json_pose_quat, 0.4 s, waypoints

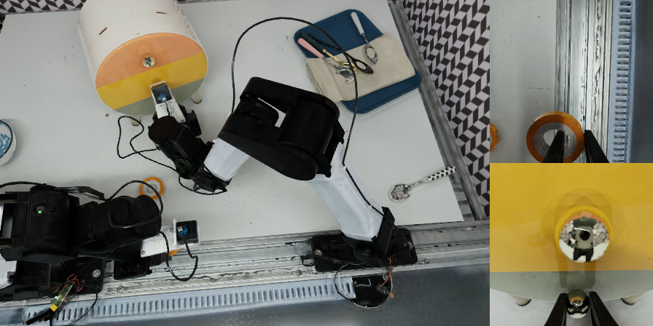R 345 78 61, 91 31 -26, 32 -95 0, 24. L 18 72 89, 1 -40 -92, -100 -4 1, 19. Camera -109 -67 713, 42 -3 -91, -9 -100 -1
{"right": {"position": [0.345, 0.078, 0.061], "rotation": [0.098, -0.784, -0.132, -0.599], "gripper": 0.024}, "left": {"position": [0.018, 0.072, 0.089], "rotation": [0.145, 0.705, -0.679, 0.145], "gripper": 0.019}}

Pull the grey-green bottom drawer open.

{"right": {"position": [0.339, 0.074, 0.058], "rotation": [0.095, -0.787, -0.134, -0.595], "gripper": 0.021}, "left": {"position": [0.042, 0.123, 0.119], "rotation": [0.150, 0.721, -0.655, 0.167], "gripper": 0.016}}
